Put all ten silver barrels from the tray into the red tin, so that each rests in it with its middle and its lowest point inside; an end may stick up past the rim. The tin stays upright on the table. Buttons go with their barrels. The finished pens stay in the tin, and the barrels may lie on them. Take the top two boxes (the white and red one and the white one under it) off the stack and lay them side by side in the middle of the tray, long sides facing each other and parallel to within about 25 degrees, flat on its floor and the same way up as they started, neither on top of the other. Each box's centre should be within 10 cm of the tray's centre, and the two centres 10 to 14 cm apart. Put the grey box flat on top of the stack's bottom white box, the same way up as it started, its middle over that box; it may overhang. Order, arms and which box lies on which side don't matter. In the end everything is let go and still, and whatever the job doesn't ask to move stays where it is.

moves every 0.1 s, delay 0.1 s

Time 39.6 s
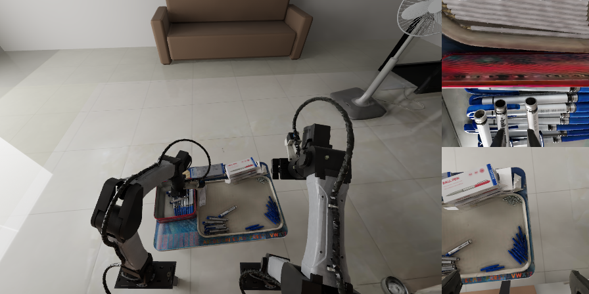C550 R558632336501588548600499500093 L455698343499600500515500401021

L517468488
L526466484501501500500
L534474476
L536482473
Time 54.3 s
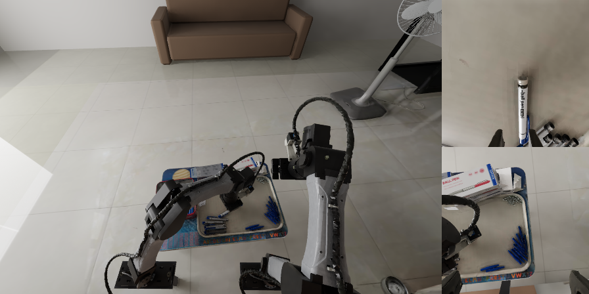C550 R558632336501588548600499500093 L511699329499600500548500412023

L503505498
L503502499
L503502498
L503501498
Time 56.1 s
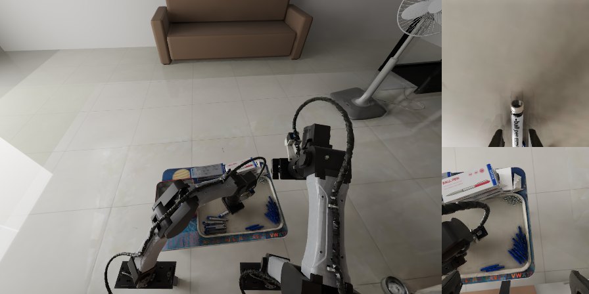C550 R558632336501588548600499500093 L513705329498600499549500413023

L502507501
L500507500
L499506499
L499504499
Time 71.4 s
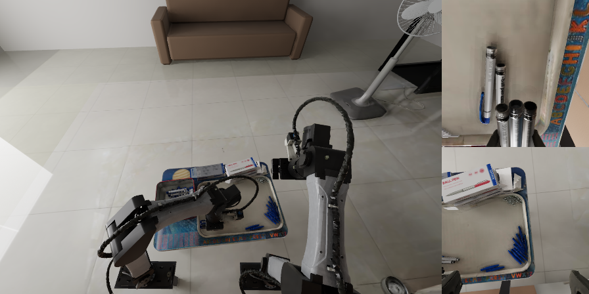C550 R558632336501588548600499500093 L494696310497600499509499400027

L500482502502502498500
L500483502502501498500
L500488501
L498494501
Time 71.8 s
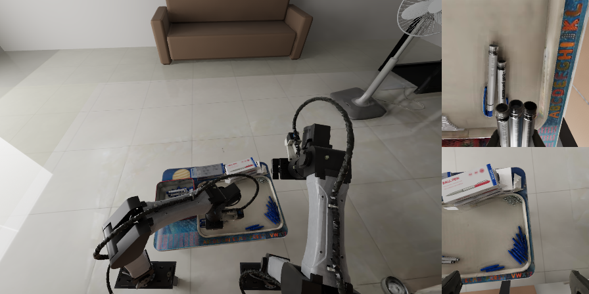C550 R558632336501588548600499500093 L495691310499600500507500400027

L498500500
hold
hold
hold
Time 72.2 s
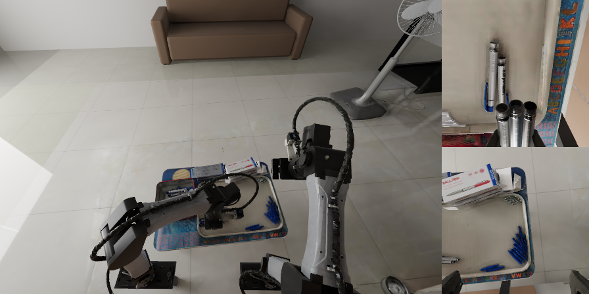C550 R558632336501588548600499500093 L494691310499600500507500400027

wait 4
L487498507
L474495513500499500500
L463492517500498500500
L470493510
L470495508
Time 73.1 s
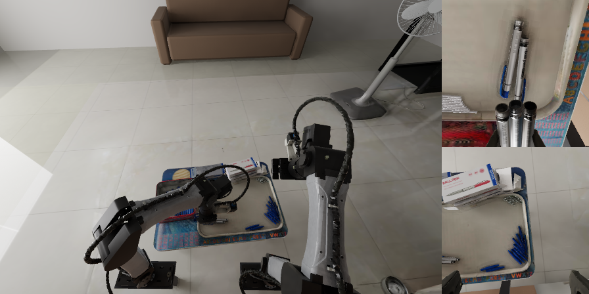C550 R558632336501588548600499500093 L486688317500600502513502401027

L466498508498502502500
L459499510497502502500
L467499507498501501500
L469500506498503501500
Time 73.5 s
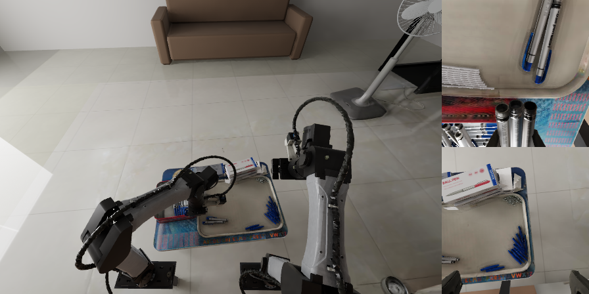C550 R558632336501588548600499500093 L475687323500600502516502401027

L468501506498503501500
L462502510497502501500
L470502506497502501500
L472505505498503501500
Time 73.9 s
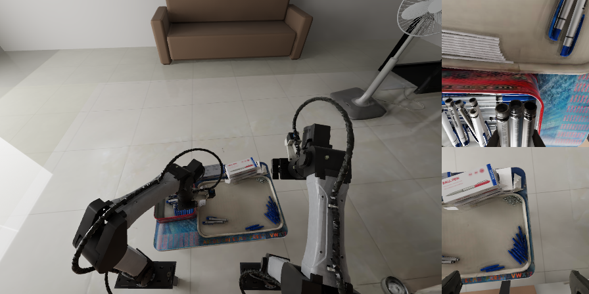C550 R558632336501588548600499500093 L464687328500600502518502402027

L474507504498503500500
L475508504498502500500
L483513505
L494517502499504499500
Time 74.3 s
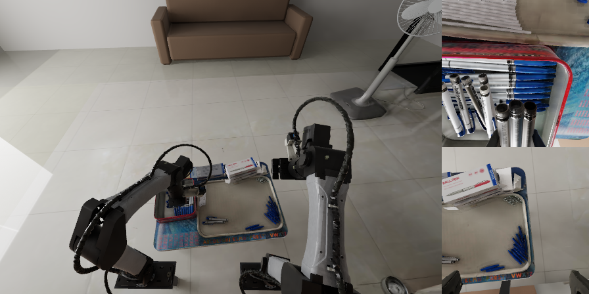C550 R558632336501588548600499500093 L456688331499600500519501402027

L499521500499504499500
L500520500499503499500
L500519501
L500518500
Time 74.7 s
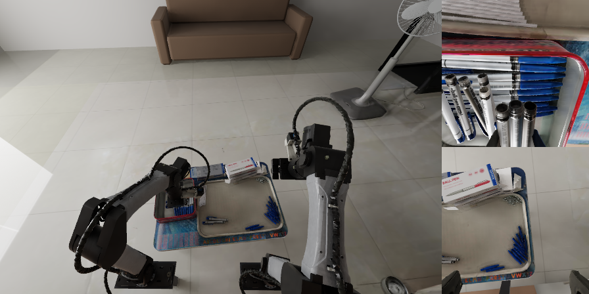C550 R558632336501588548600499500093 L455692331499600501516501401027

L500516500
L500516499
L501517498
L501515497
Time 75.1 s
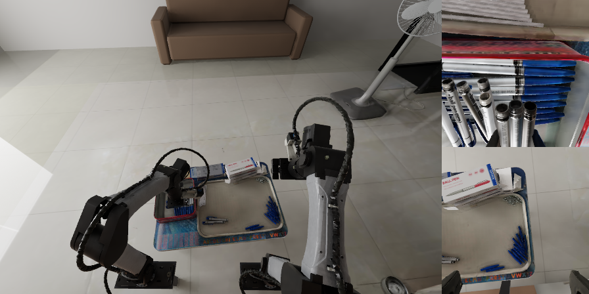C550 R558632336501588548600499500093 L455695332499600502516502401027

L501514497
L502511497497501500514
L501509497497501500513
L501509496497501500508
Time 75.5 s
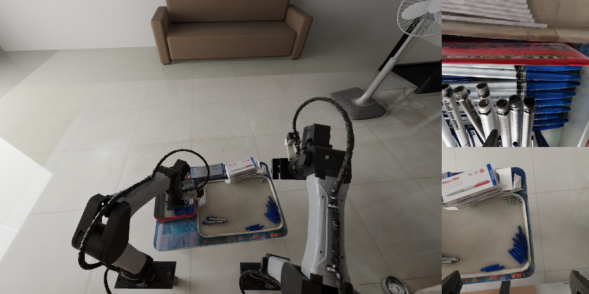C550 R558632336501588548600499500093 L455697332499600502516502401039

L501508496
L501508496
L501507496
L501505497
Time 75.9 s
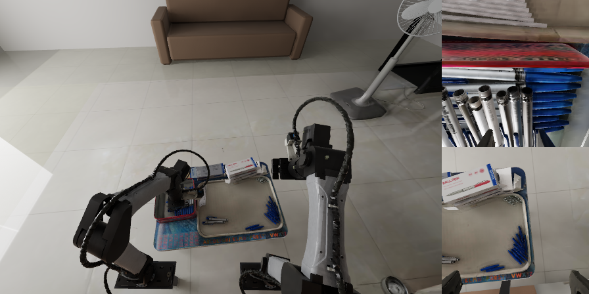C550 R558632336501588548600499500093 L455698331499600500516501401039

L502502498
L502500499
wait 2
L504485498500502499500
L507471497500504500500
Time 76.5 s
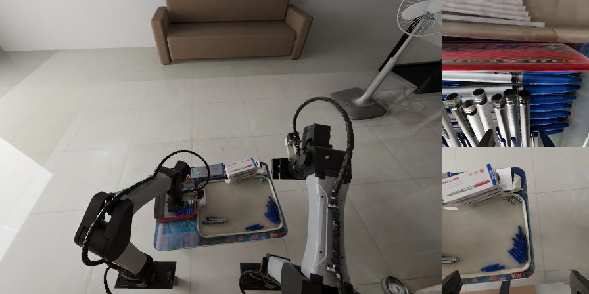C550 R558632336501588548600499500093 L455699331499600500515500401039

L518466494500505500500
L530465493502506499500
L537475488501505499500
L539484484500502500500
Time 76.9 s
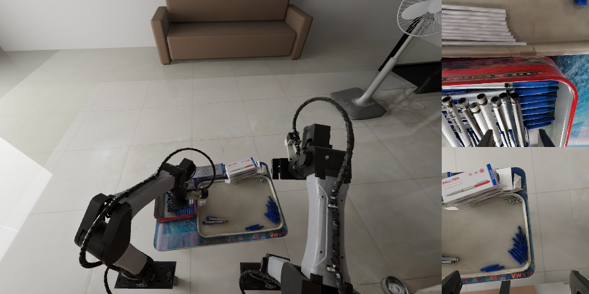C550 R558632336501588548600499500093 L463692329499600500506500400039

L540489485500500500500
L528491491
L528493493500497500500
L532494493500498500500
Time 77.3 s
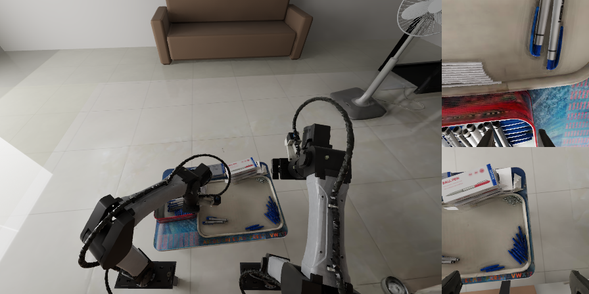C550 R558632336501588548600499500093 L474690324499600500501500400039

L540494491
L531494493
L529495493500498500500
L532495493500499500500
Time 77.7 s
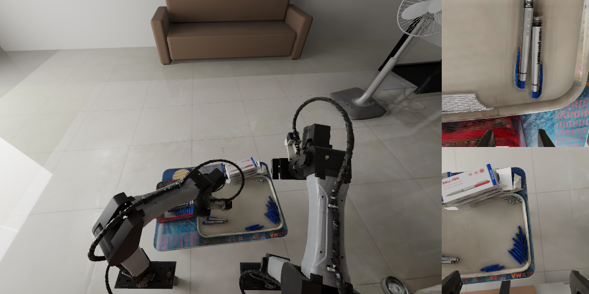C550 R558632336501588548600499500093 L485690320499600499498499400039

L532496494
L532501492501500500500
L524505494501499500500
L522507497
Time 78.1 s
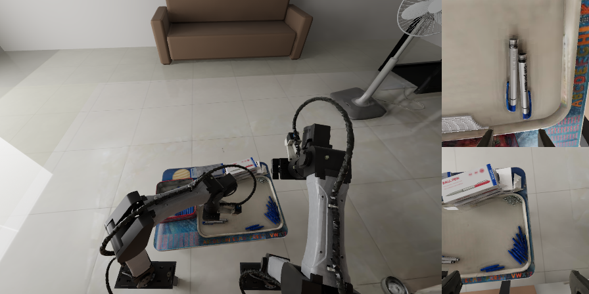C550 R558632336501588548600499500093 L494692316498600498494498400039

L517503502
L515504504503498498495
L512504506503498498495
L510506506503498498500
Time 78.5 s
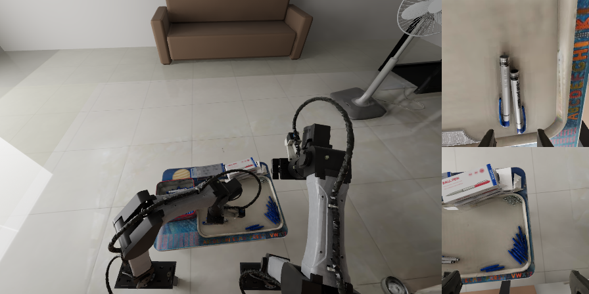C550 R558632336501588548600499500093 L497695315498600498494498400035

L508508504502498499500
L507508503502498499500
L505509502
L504510501
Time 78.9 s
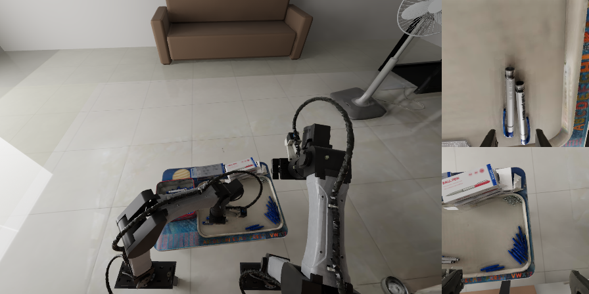C550 R558632336501588548600499500093 L499698316499600499494499400035

L504509500
L503506500
L502503501
L502501501
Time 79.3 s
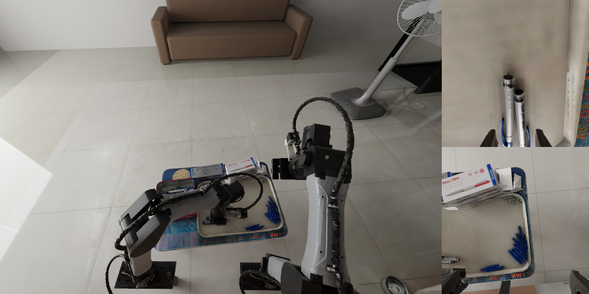C550 R558632336501588548600499500093 L500700316499600499494499400035

hold
hold
hold
L502503501
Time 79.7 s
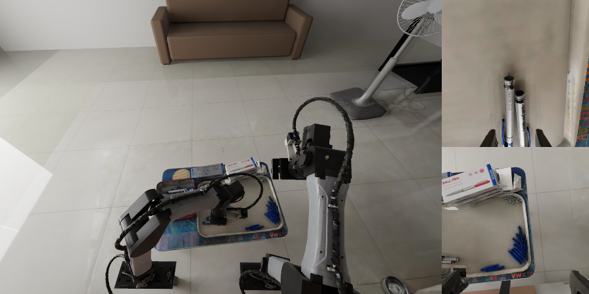C550 R558632336501588548600499500093 L500700316499600499495499400035

L503504502
L503510503
L504515503
L503517502
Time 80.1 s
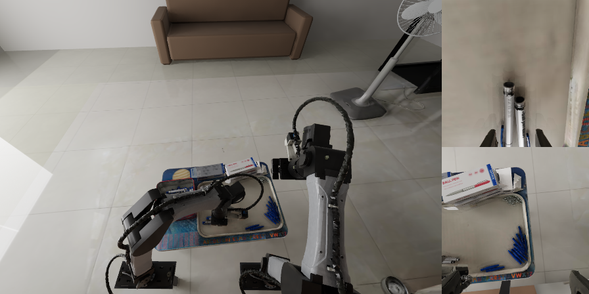C550 R558632336501588548600499500093 L501702316499600499496499400035

L501517501
L501512502
L502508503
L502505503
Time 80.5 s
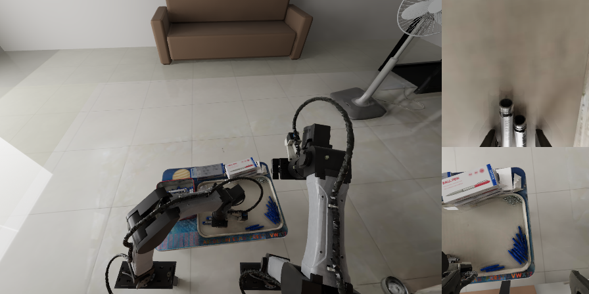C550 R558632336501588548600499500093 L500706315498600499496499400035

L502506503
L501505503
L501505502
L501505502501500500495
L500505502501499500495
L501505502501500500494
L500505501500500500494
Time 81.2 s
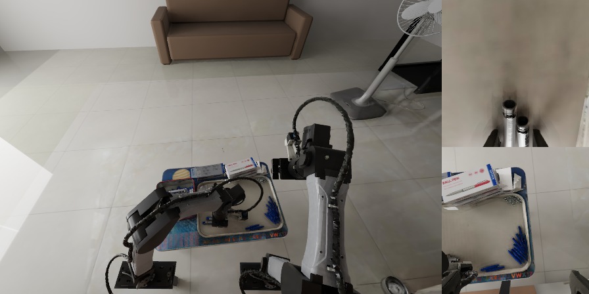C550 R558632336501588548600499500093 L501706316499600500496500400029

L500505500500500500494
L499505499499500500494
L499505499499500500494
L499505499499500501494
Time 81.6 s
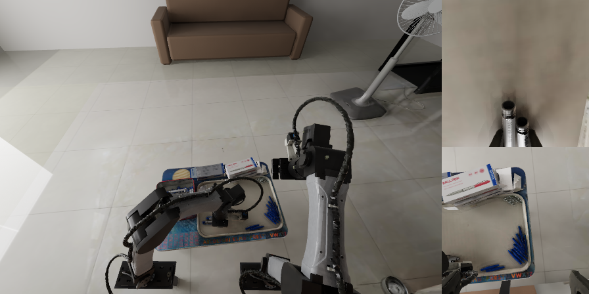C550 R558632336501588548600499500093 L501706316499600500496500400020

L498505499499500501494
L498505499499500501494
L498505499499500501495
L498505499499500501495
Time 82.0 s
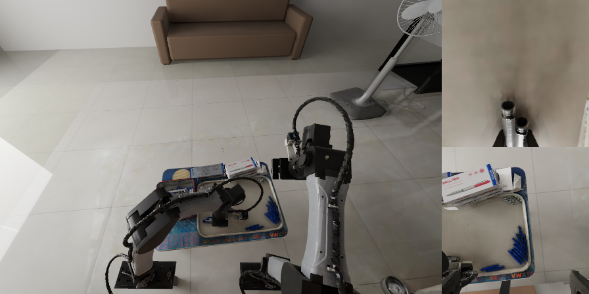C550 R558632336501588548600499500093 L501706316500600500496500400017

L497491499499500501507
L497478499
L495468501
L492459502
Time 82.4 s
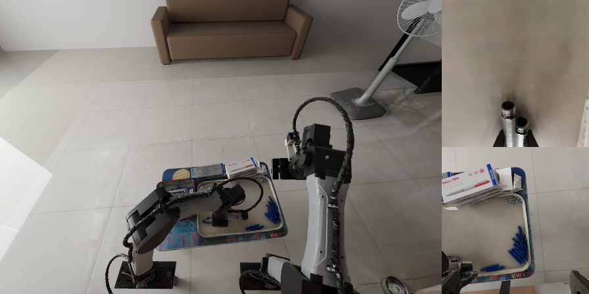C550 R558632336501588548600499500093 L501706316498600499496499400017

L488453506
L482449508
L484457507
L489468503
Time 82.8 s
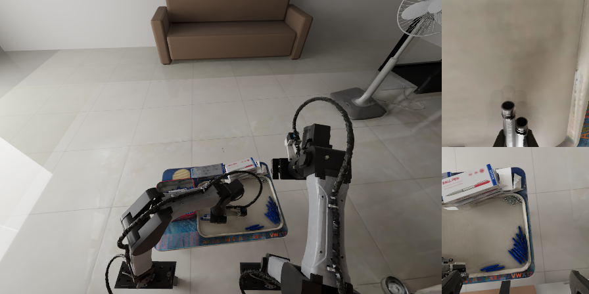C550 R558632336501588548600499500093 L498697318499600499498499400017

L494478499
L496481499
L498481500
L499481500
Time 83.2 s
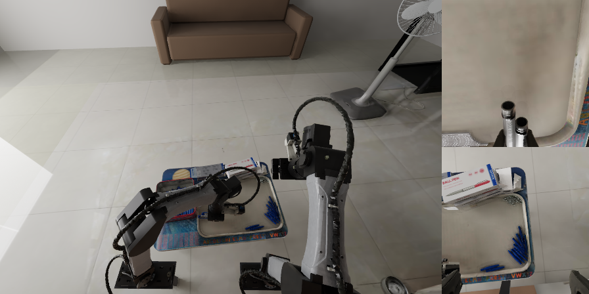C550 R558632336501588548600499500093 L496696318497600498497498400017

L500482501502501498500
L500486501
L500493500
hold
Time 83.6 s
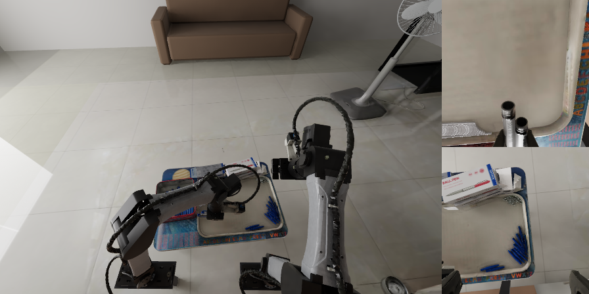C550 R558632336501588548600499500093 L496691318500600500496500400017

L500502500
L500502501
L500502501
L501502501
L501502501
L500502501
L501502501
L501502501
L500502501
L486498503500498500500
L472495506500496500500
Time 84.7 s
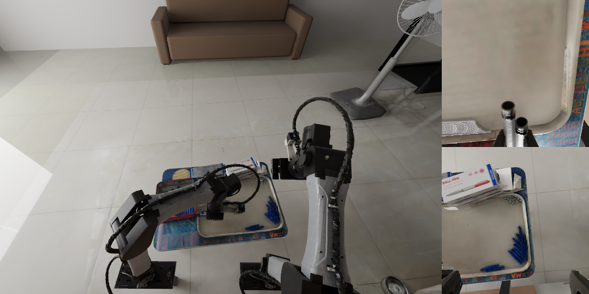C550 R558632336501588548600499500093 L496691318499600500496500400017

L461492507500495500500
L454490506500495500500
L454491504500496500500
L454494501499497501500
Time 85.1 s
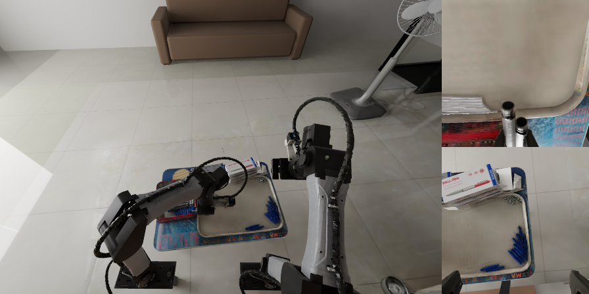C550 R558632336501588548600499500093 L484688323501600501505501400017

L453498500498497502500
L453500500498497502500
L454500499498497501500
L456504499499497501500
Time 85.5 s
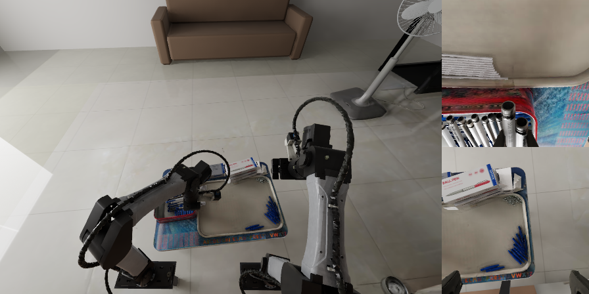C550 R558632336501588548600499500093 L469688327500600501512501401017

L462507498499497501500
L473508497
L484513498
L492515498
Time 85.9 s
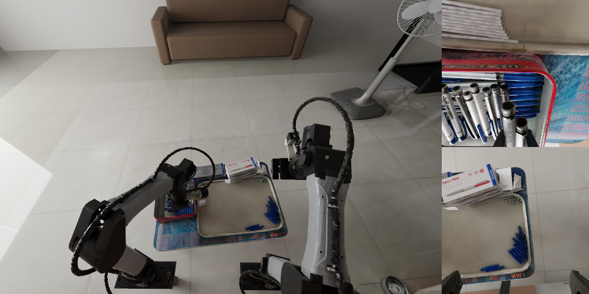C550 R558632336501588548600499500093 L460690327499600499517499401017

L494517498
L495516499
L496514500
L496514499
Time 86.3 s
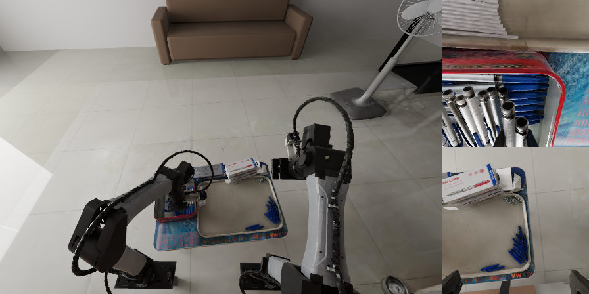C550 R558632336501588548600499500093 L458694327500600500515500401017

L496512498
L496513497
L497514497
L497514496
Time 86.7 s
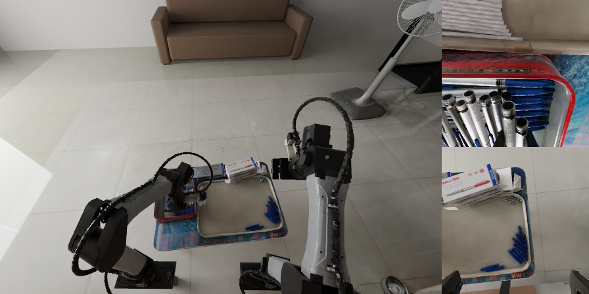C550 R558632336501588548600499500093 L458696328500600502515502401017

L497512496
L497509496498500501514
L496508496498500501513
L496507495498500501508
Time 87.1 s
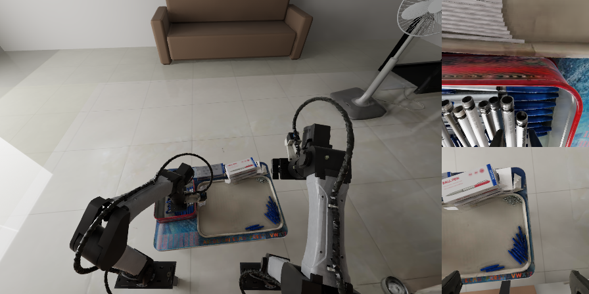C550 R558632336501588548600499500093 L459697328501600502515502401030

L496507494
L497506495
L498504497
L499502499
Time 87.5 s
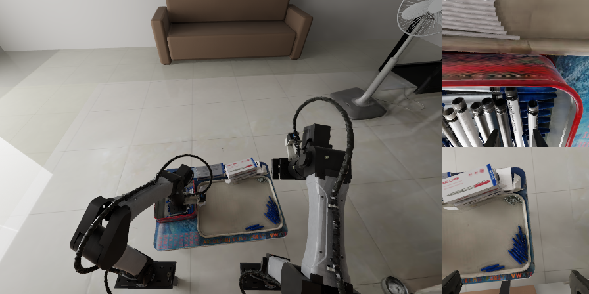C550 R558632336501588548600499500093 L458699327500600500515500401030

hold
hold
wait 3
R495506506499505501500 L500484500
R489512511499510501500 L500469500
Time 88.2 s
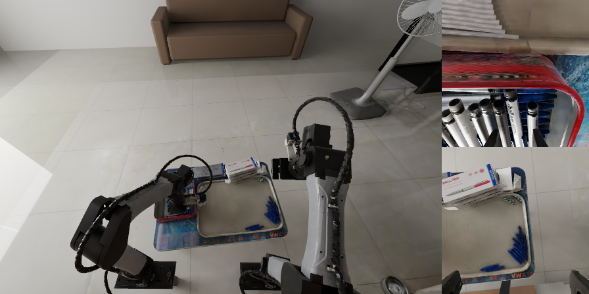C550 R558632336501588548600499500093 L458699327499600500515500401030

R485518516499515502500 L500455500
R484525522498522502500 L496446502
R484527527499528502500 L490445498
R491520523500523501500 L489462493
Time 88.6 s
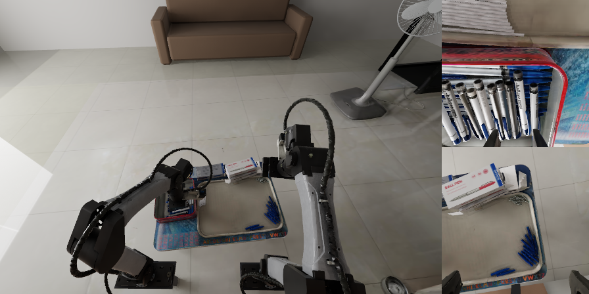C550 R550638341505590544599501488093 L457686329500600502516502401030

R492520523500525501500 L482468490
R491520524501528501500 L475470490497501501500
R492517519501522501500 L479473494
R492518518500520501500 L476471496
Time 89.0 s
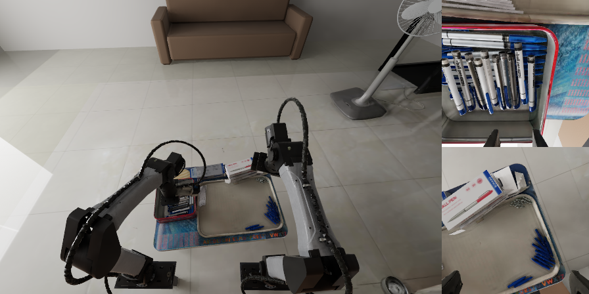C550 R545645348512591541595502469093 L450679328499600499518499402030

R495516516501521500500 L472471494
R492517518500521500500 L465469494
R493513515500517500500 L472473495
R491515519501520500500 L486480494501504500500
